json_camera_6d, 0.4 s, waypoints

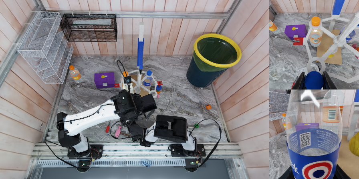R -60 118 897, -39 -79 48, 92 -29 27, 51. L -38 30 733, -13 -32 94, 99 -6 12, 29. Camera 947, 1 -50 -86
{"right": {"position": [-0.060, 0.118, 0.897], "rotation": [0.069, -0.544, -0.836, 0.919, -0.291, 0.266], "gripper": 0.051}, "left": {"position": [-0.038, 0.030, 0.733], "rotation": [-0.021, -0.946, -0.324, 0.991, -0.063, 0.117], "gripper": 0.029}}

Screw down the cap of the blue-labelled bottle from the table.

{"right": {"position": [-0.049, 0.109, 0.900], "rotation": [0.076, -0.540, -0.838, 0.911, -0.304, 0.279], "gripper": 0.011}, "left": {"position": [-0.032, 0.026, 0.734], "rotation": [-0.015, -0.947, -0.321, 0.992, -0.054, 0.114], "gripper": 0.022}}
